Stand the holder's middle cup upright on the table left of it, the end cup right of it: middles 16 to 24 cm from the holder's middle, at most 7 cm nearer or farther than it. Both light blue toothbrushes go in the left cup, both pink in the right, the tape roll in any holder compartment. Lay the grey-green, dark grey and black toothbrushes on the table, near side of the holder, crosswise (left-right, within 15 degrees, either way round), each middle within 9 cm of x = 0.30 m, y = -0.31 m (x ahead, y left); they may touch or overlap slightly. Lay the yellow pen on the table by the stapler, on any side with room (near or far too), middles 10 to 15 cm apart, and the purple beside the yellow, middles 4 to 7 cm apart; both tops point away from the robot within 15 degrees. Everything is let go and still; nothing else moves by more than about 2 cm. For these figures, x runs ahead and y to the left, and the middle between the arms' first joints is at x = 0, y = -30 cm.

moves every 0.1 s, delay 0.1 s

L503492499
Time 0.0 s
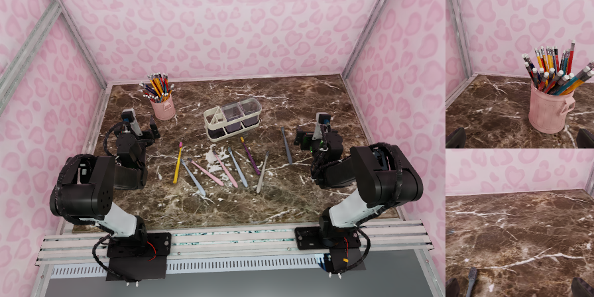C558 R580690394499523597600502500093 L423675393484505599599498516093

L506484499
L521485496495499499495
L532490494491498498495
L533500495488497497500
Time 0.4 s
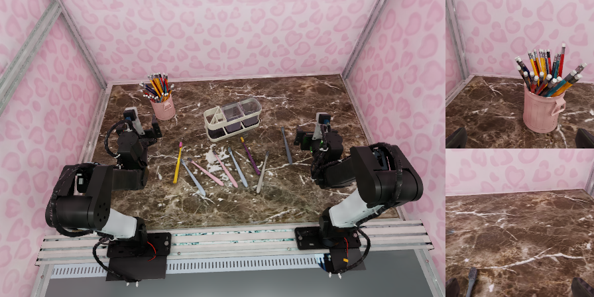C558 R580690394499523597600502500093 L428672392486506599599498514090

L528512493484494497493
L527519492482492497493
L529518491482491498500
L518510493487492498500
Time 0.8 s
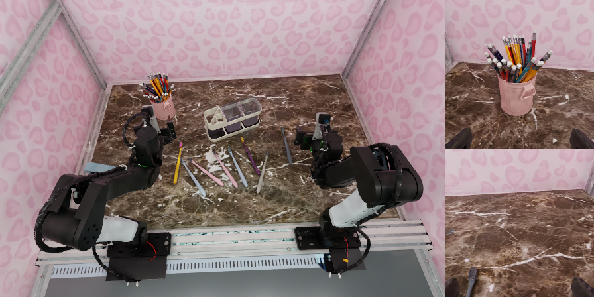C558 R580690394499523597600502500093 L445674390489522597599497512082

L516510493487491498493
L518512491486491498493
L529512490485492497500
L521511493488494498500
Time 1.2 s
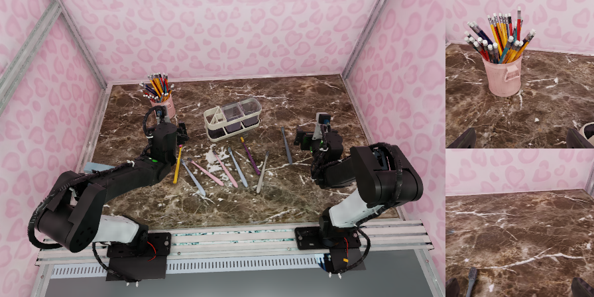C558 R580690394499523597600502500093 L455676388487534593599496515076

L518515492487492499493
L520517490485492500493
L530515490484492499500
L521511491488494499500
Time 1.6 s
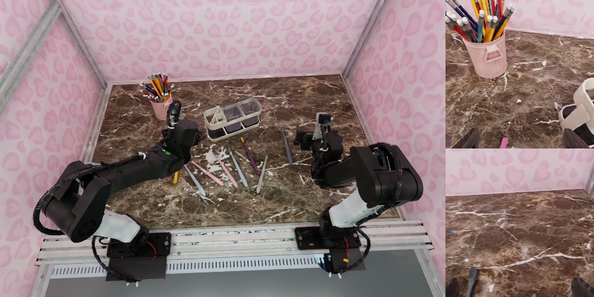C558 R580690394499523597600502500093 L466679386487546588598495518069

L517513490487493500493
L519515488486492500493
L530514489485493500500
L522511489489494500500
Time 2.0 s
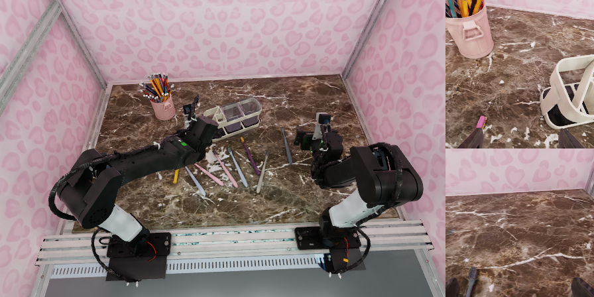C558 R580690394499523597600502500093 L475682385486556582598495520063

L518513488488493501493
L520514487486493501493
L530514488484494500500
L522512487487496500500
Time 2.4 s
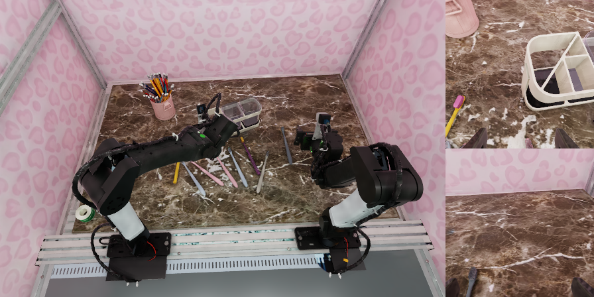C558 R580690394499523597600502500093 L485685383485565575597495524057

L520514485486496501493
L522516484485495501493
L532516486483495500500
L522514486486496501500
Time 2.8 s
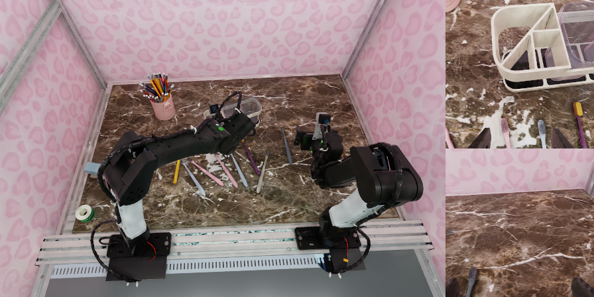C558 R580690394499523597600502500093 L498688381486575565596494527050

L520515483485497501493
L521516483484496502493
L530518484483496501500
L520516485486497502500
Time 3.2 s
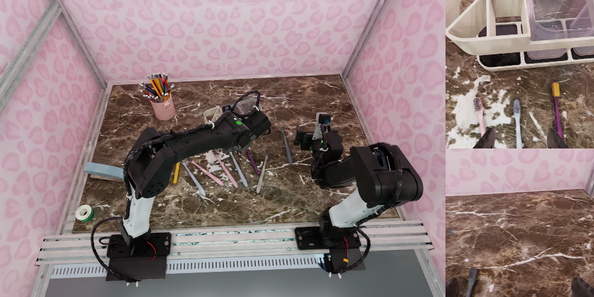C558 R580690394499523597600502500093 L508691379488581557595494529044

L517520481484497503494
L515520482484497503494
L520520486485497502500
L516521484485497503500
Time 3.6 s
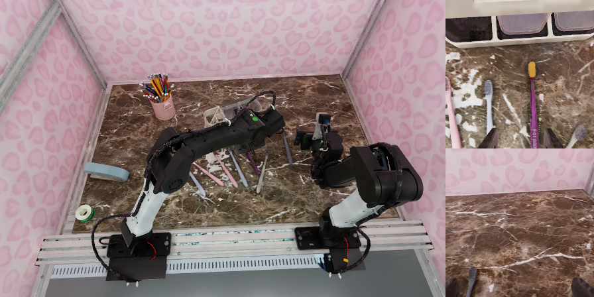C558 R580690394499523597600502500093 L520696378490588546595494532038

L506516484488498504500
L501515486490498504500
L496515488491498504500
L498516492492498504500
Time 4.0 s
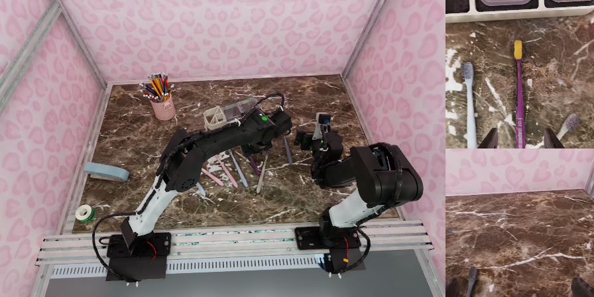C558 R580690394499523597600502500093 L524700375491592539594495533038

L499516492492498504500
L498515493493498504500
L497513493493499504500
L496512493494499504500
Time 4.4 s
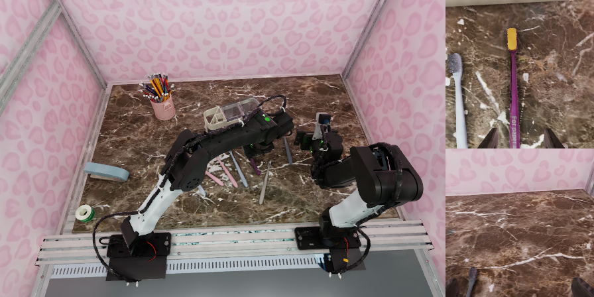C558 R580690394499523597600502500093 L526703375492594534594496534038

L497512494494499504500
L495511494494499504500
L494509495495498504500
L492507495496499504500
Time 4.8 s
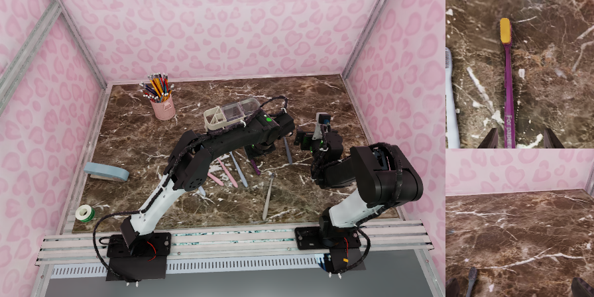C558 R580690394499523597600502500093 L527706374492595531594497533038

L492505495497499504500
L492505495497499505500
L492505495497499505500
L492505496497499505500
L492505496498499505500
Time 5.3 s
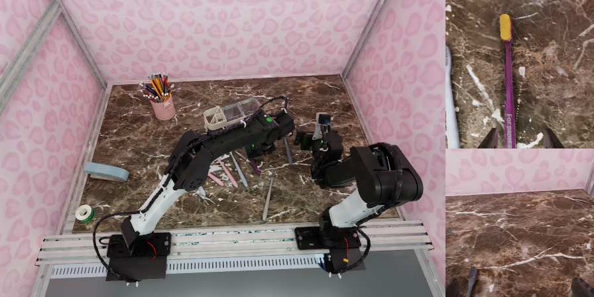C558 R580690394499523597600502500093 L528705374492595530594497534038

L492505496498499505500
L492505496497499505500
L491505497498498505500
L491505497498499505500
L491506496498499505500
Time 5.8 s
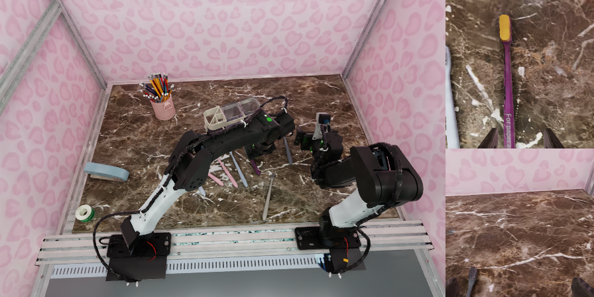C558 R580690394499523597600502500093 L528705374493595530594497534038

L491506496497499505500
L491506496497499505500
L491506496498499505500
L491506496498499505500
L491506496498499505500
L491506497498499505500
L491506497498499505500
L491506497498499505500
L491506496498499505500
L491506496498499505500
L491506497498499504500
L491506497498499504500
L492506497498499504500
L490508495498499504500
L489510495498499504500
L487511494498500504500
L490507496
